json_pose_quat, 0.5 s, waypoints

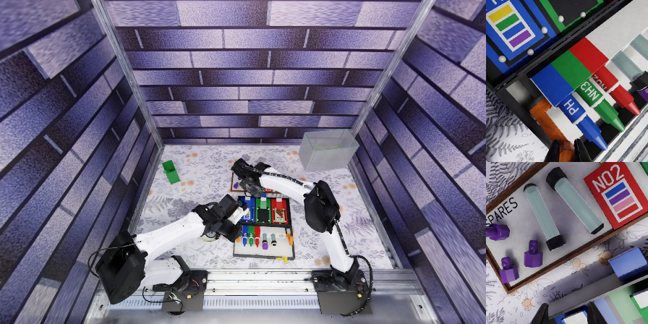R 367 24 84, 39 -1 -92, -56 -80 -22, 31. L 154 87 83, 8 -44 -89, -62 -72 30, 14. Camera -143 68 886, 65 0 -76, 0 -100 0
{"right": {"position": [0.367, 0.024, 0.084], "rotation": [0.055, -0.930, 0.310, -0.190], "gripper": 0.031}, "left": {"position": [0.154, 0.087, 0.083], "rotation": [0.203, 0.921, -0.313, 0.112], "gripper": 0.014}}

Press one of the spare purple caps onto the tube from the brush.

{"right": {"position": [0.392, 0.050, 0.068], "rotation": [0.027, -0.915, 0.334, -0.223], "gripper": 0.030}, "left": {"position": [0.154, 0.086, 0.083], "rotation": [0.205, 0.921, -0.312, 0.113], "gripper": 0.000}}
